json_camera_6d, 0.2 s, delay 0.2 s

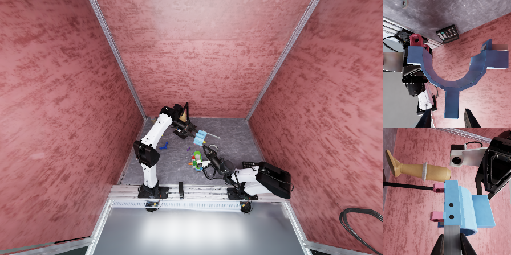R 88 136 729, -57 -74 36, -6 -40 -91, 16. L 20 42 702, 81 53 26, 41 -83 38, 34. Camera 873, 1 -64 -77
{"right": {"position": [0.088, 0.136, 0.729], "rotation": [-0.817, 0.545, -0.186, -0.060, -0.401, -0.914], "gripper": 0.016}, "left": {"position": [0.020, 0.042, 0.702], "rotation": [-0.415, 0.201, 0.887, 0.414, -0.826, 0.381], "gripper": 0.034}}

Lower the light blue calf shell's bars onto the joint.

{"right": {"position": [0.088, 0.136, 0.730], "rotation": [-0.820, 0.543, -0.182, -0.066, -0.406, -0.911], "gripper": 0.000}, "left": {"position": [0.049, 0.054, 0.703], "rotation": [-0.398, 0.160, 0.903, 0.420, -0.844, 0.335], "gripper": 0.035}}
